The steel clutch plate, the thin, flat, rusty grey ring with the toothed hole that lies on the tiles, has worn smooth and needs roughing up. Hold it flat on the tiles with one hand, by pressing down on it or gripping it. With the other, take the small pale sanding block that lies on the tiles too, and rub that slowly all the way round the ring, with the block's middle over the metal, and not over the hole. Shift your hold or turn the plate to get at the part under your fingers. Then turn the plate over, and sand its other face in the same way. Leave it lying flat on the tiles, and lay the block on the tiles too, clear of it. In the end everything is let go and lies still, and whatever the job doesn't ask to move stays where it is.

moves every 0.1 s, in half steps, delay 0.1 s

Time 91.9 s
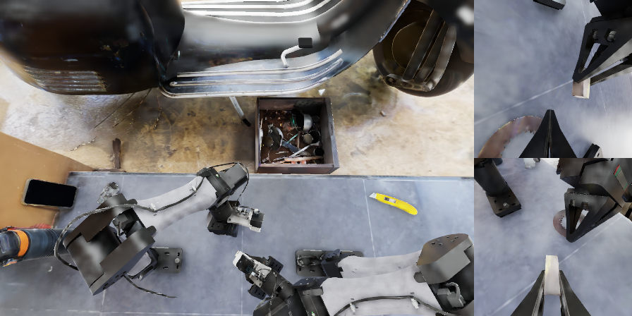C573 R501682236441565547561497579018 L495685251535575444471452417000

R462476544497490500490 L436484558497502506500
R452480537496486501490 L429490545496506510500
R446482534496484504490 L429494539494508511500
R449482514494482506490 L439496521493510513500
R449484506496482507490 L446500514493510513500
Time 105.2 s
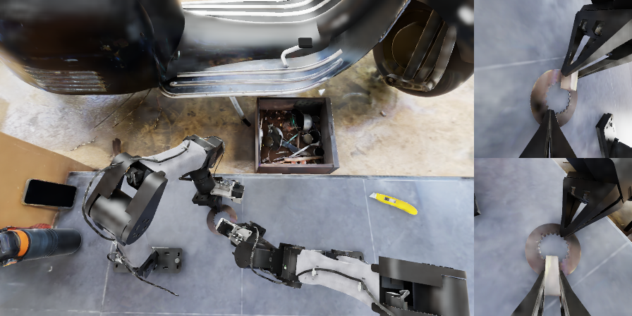C573 R493691253442571541550491586018 L482692264530574440472446420000

R528504531506504494490 L491526514511506506500
R527504533507504496490 L490526516511506506500
R524504530506502494490 L490526516511506506500
R520504528506502494490 L490528516511506506500
R520504528506504494490 L490526516511506506500
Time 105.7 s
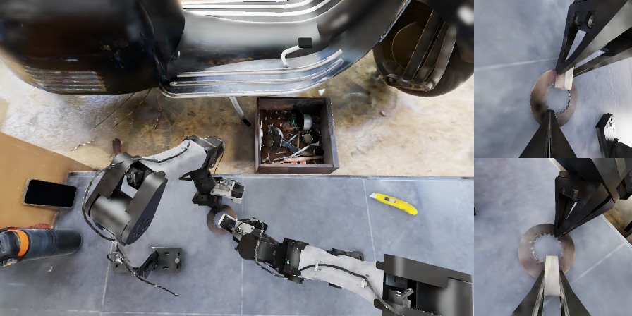C573 R494691256441570540550493586018 L482692264530574440472446420000

R518504524507504496490 L490526516511506506500
R518504521507504496490 L490526516511506506500
R518504518508504494490 L490526516511506506500
R518504518508504494490 L490526516511506506500
R518504518508504494490 L490526516511506506500
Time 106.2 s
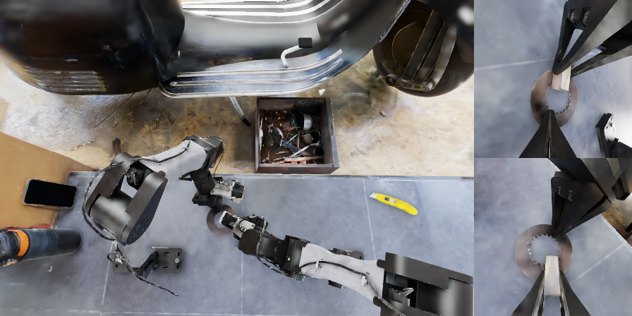C573 R494691256441570539550494586018 L482692264530574440472446420000

R518504518507504493490 L491526514511506506500
R518504518507504493490 L491526514511506506500
R518502518507506493490 L490528516511506506500
R518504518507506493490 L490526516511506506500
R518502518507506493490 L490526516511506506500
